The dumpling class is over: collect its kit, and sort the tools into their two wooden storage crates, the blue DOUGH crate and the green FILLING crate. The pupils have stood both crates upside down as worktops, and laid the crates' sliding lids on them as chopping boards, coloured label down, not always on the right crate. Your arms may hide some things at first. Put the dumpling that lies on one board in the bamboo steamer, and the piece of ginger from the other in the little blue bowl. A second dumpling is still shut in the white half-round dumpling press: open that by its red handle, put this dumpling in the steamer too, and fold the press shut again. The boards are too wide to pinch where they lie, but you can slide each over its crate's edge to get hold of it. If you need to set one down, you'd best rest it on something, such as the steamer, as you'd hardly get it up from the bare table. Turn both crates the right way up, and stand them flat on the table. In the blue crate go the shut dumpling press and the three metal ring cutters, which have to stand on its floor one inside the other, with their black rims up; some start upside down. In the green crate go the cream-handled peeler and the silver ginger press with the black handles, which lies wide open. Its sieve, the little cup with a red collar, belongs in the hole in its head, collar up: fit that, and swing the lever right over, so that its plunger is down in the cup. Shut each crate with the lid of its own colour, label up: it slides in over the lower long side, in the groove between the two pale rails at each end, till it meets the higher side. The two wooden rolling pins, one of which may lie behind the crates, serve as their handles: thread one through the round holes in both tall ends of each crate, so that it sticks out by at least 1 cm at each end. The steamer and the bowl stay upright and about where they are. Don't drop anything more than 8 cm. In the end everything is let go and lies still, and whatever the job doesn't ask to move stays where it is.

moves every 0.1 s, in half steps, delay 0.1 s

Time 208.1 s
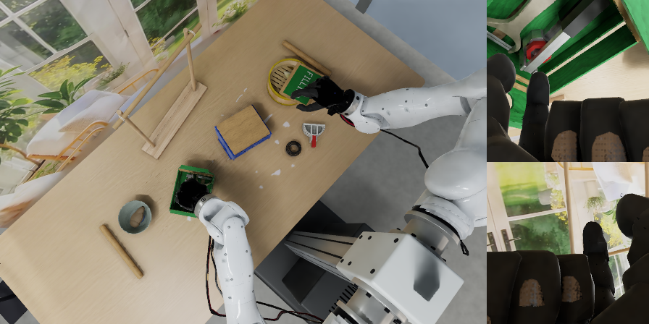C579 R546735347416541464552542426018e651671325 L465757281522593530404514525015e507716174

R515506517470522500500
R515508517468522500500
R513508515468520500500
R513506515470520500500
R513506515470520500500
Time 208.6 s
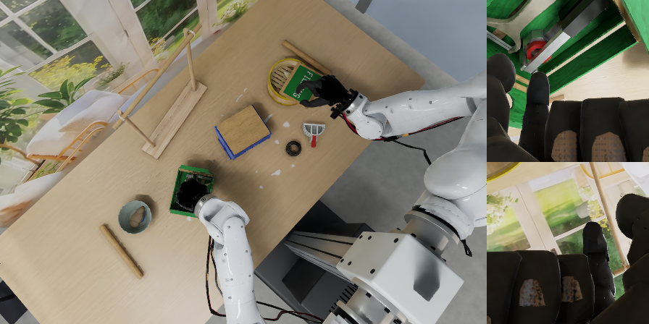C579 R550737352409532472535518408018e653669325 L465757281522593530404514525015e507716174

R511506513468520502500
R511504513468520504500
R511504513468518504500
R511504513468518504505
R511504513468518504505
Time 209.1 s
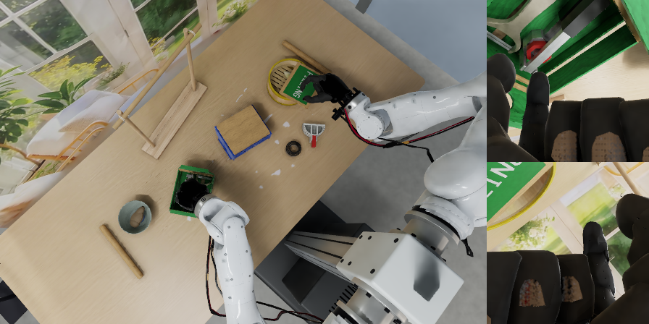C579 R554740357404521483515486402020e654666324 L465757281522593530404514525015e507716174

R509504511468518504500
R509502511468518506500
R505500508469514508500
R505500510474514506500
R509500513472516506500
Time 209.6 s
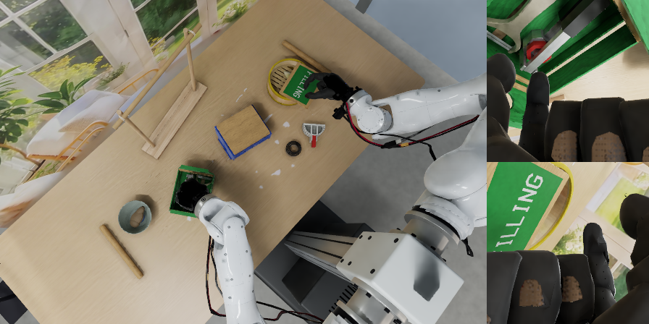C579 R557742360401514492502461408021e656663324 L465757281522593530404514525015e507716174

R509500511469516508500
R511500513469516510500
R511500513467516510500
R515500515467516510500
R515500517469516510500
